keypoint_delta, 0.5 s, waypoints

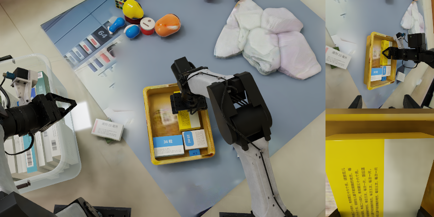R 94 933 338, 0 100 0, 99 0 14, 75. L -237 632 231, 53 70 48, 73 -67 17, 48. Camera 971, 0 94 34, 100 -1 0

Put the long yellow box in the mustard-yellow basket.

R477495494551520503574463501 L499500501497503497504497499
